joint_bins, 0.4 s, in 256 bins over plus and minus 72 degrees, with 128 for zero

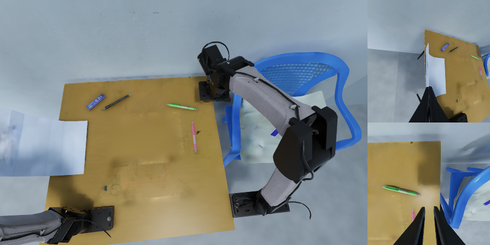R joints 23 111 91 -56 7 22, 397 -163 105, 26 -1 -97, -1 -100 1, 19. L joints 60 97 82 -75 44 54, 250 516 180, 59 -34 -73, -3 -91 40, 1. Camera 59 -4 729, 36 -8 -93, -9 -99 5

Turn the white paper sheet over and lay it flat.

128 128 128 128 128 128 52 127 127 154 121 117 127 0
